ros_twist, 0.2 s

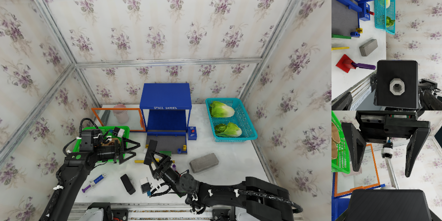R 191 78 269, 66 73 19, 1 -25 97, 76. L 221 150 277, 27 -90 -35, -1 -36 93, 94. Camera -60 -4 860, 66 2 -75, 0 -100 -3

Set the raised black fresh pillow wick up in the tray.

right_twist: {linear: {x: 0.000, y: 0.000, z: 0.000}, angular: {x: 0.00, y: 0.00, z: 0.00}}
right_gripper: {position: 0.066}
left_twist: {linear: {x: -0.011, y: -0.027, z: 0.014}, angular: {x: -0.12, y: 0.10, z: 0.14}}
left_gripper: {position: 0.095}
